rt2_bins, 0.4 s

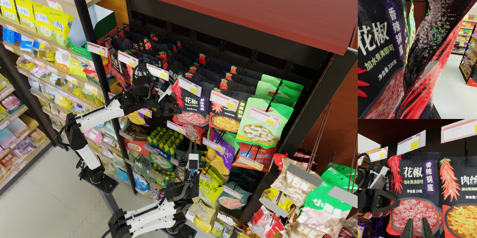R 190 -207 1464, 74 40 54, 48 -88 0, 10. L 306 -84 1467, 16 -99 -4, -98 -16 8, 19. Camera -302 -446 2273, 54 33 -77, 52 -85 0

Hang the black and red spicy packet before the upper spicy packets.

0 128 128 128 128 128 128 227 130 130 127 129 128 129 255
